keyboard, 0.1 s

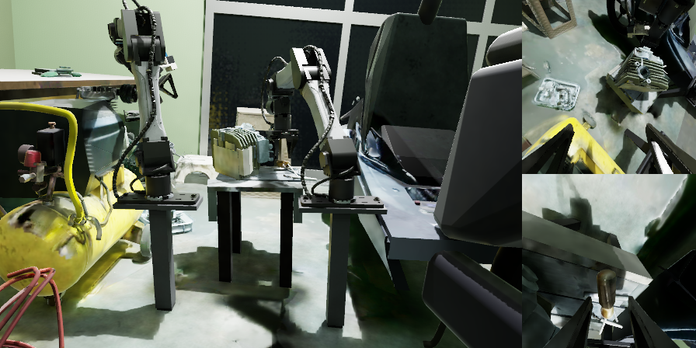R 77 282 1371, 3 99 -10, 94 0 33, 47. L -304 81 1315, 57 76 32, 68 -22 -70, 92. Camera 328, 0 25 97, 100 0 0

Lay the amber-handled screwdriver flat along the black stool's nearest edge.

R> f2 x1
